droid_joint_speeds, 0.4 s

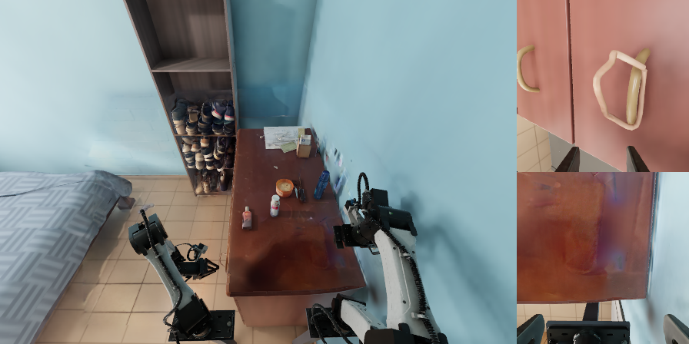R joints -15 63 67 -80 -4 -14, 196 -269 200, 25 0 -97, 0 -100 0, 92. L joints 38 150 58 -37 50 50, 225 241 -135, 15 -85 -50, 3 -50 86, 36. Camera -96 43 839, 70 -1 -72, -2 -100 0

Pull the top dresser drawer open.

[0.00, 0.00, 0.00, 0.00, 0.00, 0.00, 0.02, -0.15, -0.21, -0.15, 0.05, 0.00, -0.14, 0.62]
